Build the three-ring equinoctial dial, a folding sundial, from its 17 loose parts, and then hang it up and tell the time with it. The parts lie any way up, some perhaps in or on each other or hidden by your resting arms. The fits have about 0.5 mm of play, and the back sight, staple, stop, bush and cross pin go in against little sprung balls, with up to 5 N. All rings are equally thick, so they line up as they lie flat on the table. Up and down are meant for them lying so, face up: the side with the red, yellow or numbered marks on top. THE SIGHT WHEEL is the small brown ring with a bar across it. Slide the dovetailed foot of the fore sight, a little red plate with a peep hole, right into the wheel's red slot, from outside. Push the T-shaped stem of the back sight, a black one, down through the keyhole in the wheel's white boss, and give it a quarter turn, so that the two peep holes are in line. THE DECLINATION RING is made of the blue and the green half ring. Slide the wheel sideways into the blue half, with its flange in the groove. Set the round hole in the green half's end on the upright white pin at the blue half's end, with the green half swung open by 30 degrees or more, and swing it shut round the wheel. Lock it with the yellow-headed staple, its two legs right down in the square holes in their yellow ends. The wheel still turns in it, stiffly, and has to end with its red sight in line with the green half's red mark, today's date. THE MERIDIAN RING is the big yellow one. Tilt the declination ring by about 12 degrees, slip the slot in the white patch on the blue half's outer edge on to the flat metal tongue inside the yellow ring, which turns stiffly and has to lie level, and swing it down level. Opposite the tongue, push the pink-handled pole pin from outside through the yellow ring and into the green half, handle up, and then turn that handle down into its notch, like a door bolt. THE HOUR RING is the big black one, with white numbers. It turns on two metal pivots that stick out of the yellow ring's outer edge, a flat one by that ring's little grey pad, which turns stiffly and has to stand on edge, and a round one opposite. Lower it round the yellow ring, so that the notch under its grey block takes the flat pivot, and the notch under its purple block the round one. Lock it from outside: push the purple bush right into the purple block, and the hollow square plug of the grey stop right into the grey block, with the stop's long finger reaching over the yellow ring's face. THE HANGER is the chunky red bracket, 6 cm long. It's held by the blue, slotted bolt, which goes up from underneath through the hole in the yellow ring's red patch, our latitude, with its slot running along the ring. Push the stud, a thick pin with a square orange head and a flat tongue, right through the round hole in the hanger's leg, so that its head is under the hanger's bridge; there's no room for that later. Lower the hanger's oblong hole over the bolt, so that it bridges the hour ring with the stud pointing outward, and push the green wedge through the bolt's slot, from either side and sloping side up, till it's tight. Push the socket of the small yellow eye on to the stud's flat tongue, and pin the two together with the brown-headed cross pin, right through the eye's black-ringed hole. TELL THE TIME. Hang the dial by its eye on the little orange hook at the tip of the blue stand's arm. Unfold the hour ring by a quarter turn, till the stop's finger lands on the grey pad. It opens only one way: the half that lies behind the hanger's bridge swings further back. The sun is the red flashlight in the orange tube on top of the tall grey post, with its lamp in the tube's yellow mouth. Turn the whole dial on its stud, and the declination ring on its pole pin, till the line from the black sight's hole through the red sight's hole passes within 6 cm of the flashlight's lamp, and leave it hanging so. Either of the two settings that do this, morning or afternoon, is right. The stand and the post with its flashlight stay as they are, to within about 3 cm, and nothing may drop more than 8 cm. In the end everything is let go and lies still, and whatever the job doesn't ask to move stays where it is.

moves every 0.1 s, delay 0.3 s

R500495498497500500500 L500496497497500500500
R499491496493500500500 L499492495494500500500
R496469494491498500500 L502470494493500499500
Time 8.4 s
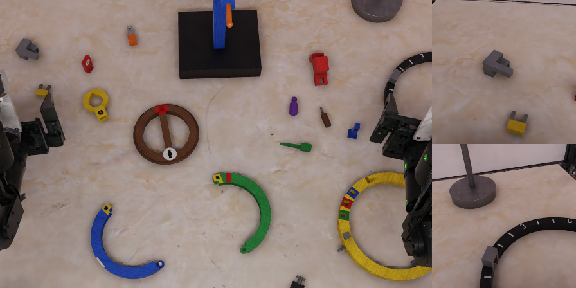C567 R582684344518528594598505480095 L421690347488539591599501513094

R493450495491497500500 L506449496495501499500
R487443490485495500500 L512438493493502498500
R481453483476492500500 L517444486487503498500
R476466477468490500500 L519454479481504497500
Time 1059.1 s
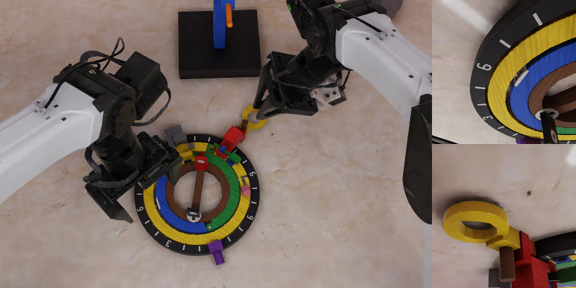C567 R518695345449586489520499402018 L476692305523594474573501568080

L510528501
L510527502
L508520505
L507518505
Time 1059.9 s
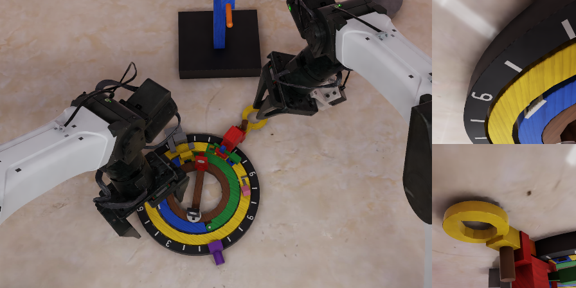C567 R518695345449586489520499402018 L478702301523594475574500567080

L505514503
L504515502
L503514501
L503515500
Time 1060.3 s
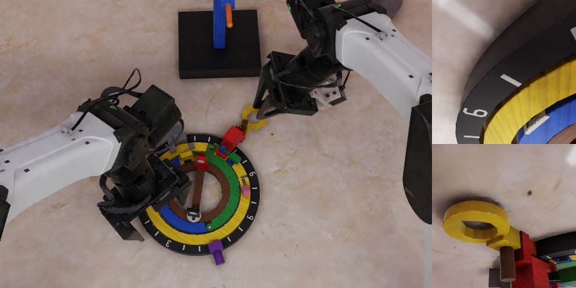C567 R518695345449586489520499402018 L479705301523594475574500567080

L504515500499500500500
L504513500
L503511501
L502509502
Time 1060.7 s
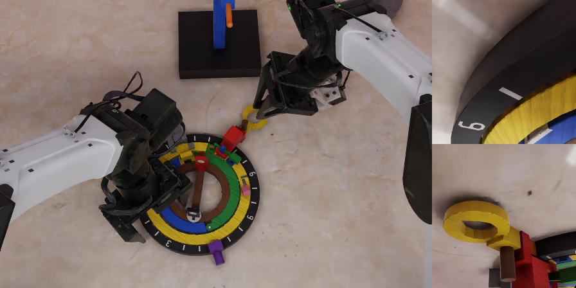C567 R518695345449586489520499402018 L479707300523594475574500567080

L502508502
L502508502
L502508502
L502507502
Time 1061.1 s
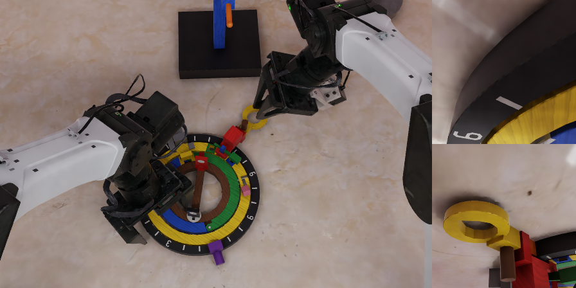C567 R518695345449586489520499402018 L480708300523594475574500567080

L502503502
L501501501
hold
hold
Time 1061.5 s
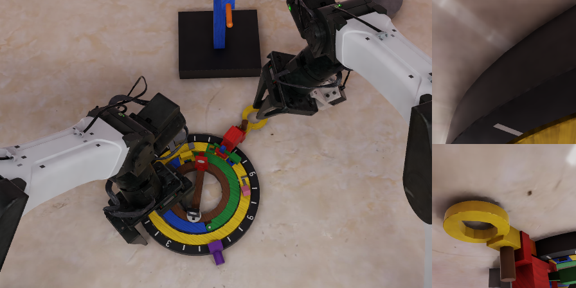C567 R518695345449586489520499402018 L480710300522594474574501567080

hold
hold
R504497498504496500512
R508493496508492500512
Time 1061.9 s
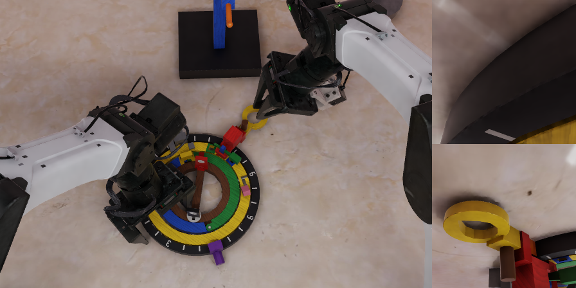C567 R518695345449586489520499402018 L480710301523594475574500567080

R515486491513488500507 L500499499499500500472
R521481489517485500500 L500500500499500500472
R524479488520482500500 L500500499499500501485
R525479490521481500500 L499500500500500501491
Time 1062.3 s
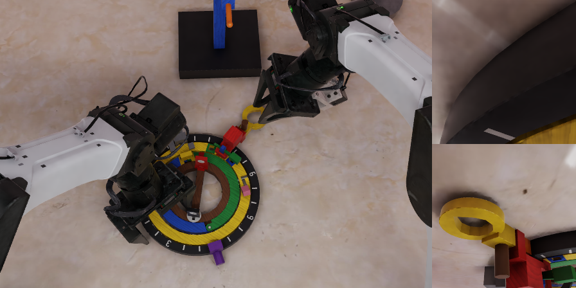C567 R519694343449586490523502403029 L480710301523594475574500567074

R522482490521480499500 L499500500500500501492
R521485491521479499500 L499500501500499501492
R518486491521479498500 L498495500
R517487492521479498500 L498489499499500502490
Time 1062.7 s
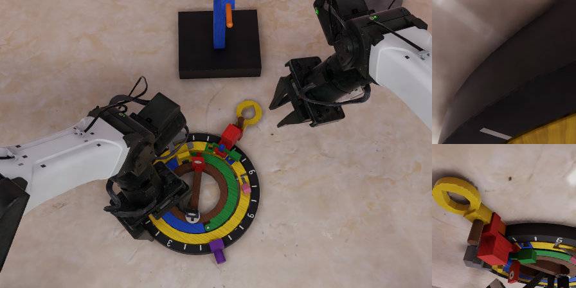C567 R525685338449586498537520409029 L481710300524594474574500567062

R515487493522479498500 L500478500500500501490
R514487493522479497500 L502468502502500499490
R513488494522480497500 L506462504506500494490
R512488494522480497500 L511457505512500490490
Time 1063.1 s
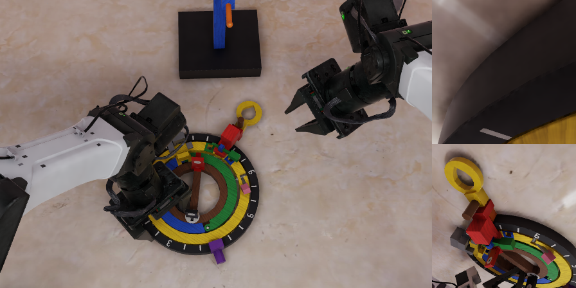C567 R531678333449586505553537424029 L480709300523594473574501567062

R512488495522480496500 L516453507517500485490
R511488496522480496500 L520453506520501482490
R510488496522480496500 L520457504520502480490
R510488496522480496500 L521459504520502479490
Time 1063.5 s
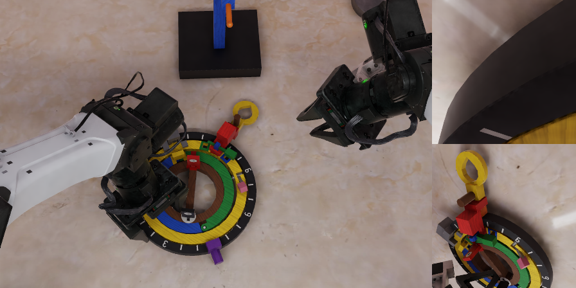C567 R534673329448585513567549444029 L480703299523594474573501569062

R510488496522481495500 L523457506521502478490
R509488497523481495500 L526454508522502476490
R508488497523481495500 L528457514525503477490
R508488497523481495500 L529461520527504479490
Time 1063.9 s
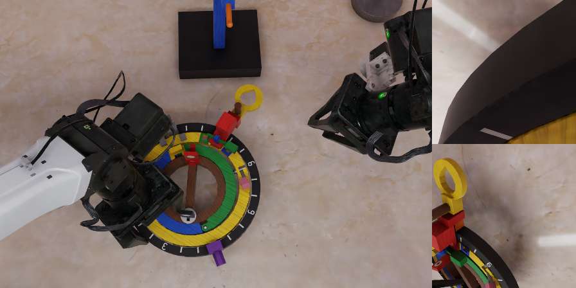C567 R537667325447582520576557468029 L480694296532594486572486568062

R507488498523481495500 L533473531530504484490
R506488498523481494500 L535481541534503488490
R504487498523482494500 L536484548537502490490
R503487498524482495500 L538483553539500490490
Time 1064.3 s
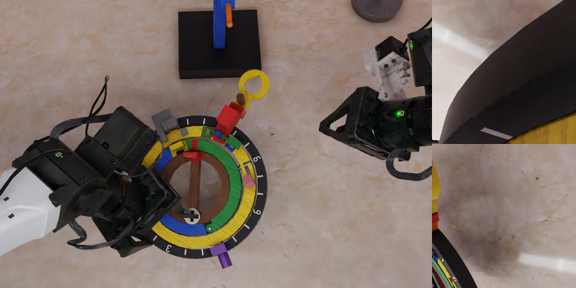C567 R540662322446579529582557494029 L483689295542591498570469564062

R503487498524482495500 L539480555541499490490
R503486499524482494500 L540476555542498489490
R501485499524482494500 L540468554543497488490
R500486499524482494500 L540462553544496486490
